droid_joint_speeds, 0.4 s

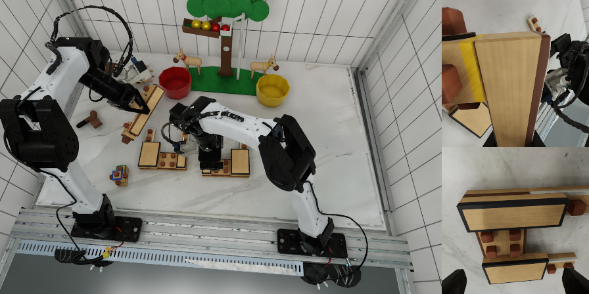R joints 56 123 100 -75 11 -35, 238 -4 77, 8 -20 -98, 100 5 7, 87. L joints 5 101 91 -87 42 37, 308 215 205, -5 -67 -74, -47 -64 61, 23. Camera -147 -41 847, 48 3 -88, 7 -100 1

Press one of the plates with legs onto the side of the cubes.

[-0.04, 0.02, -0.34, 0.27, 0.00, -0.07, 0.05, 0.00, 0.00, 0.00, 0.00, 0.00, 0.00, 1.00]
